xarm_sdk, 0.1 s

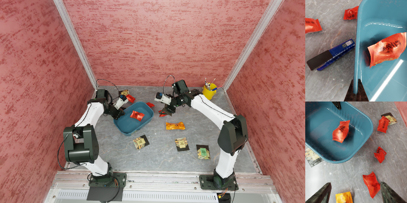R 376 8 191, 19 66 -73, 98 -15 11, 77. L 363 256 137, 35 -48 -81, -69 -71 12, 4. Camera -128 57 876, 63 1 -78, 2 -100 0
right.set_servo_cartesian([376.2, 7.8, 190.8, 171.4, -42.4, 86.9])
right.set_gripper_position(715)
left.set_servo_cartesian([362.7, 256.0, 136.9, 171.5, -35.4, -39.4])
left.set_gripper_position(39)

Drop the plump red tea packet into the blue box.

right.set_servo_cartesian([408.5, -38.7, 149.4, 166.6, -38.0, 107.1])
right.set_gripper_position(778)
left.set_gripper_position(0)
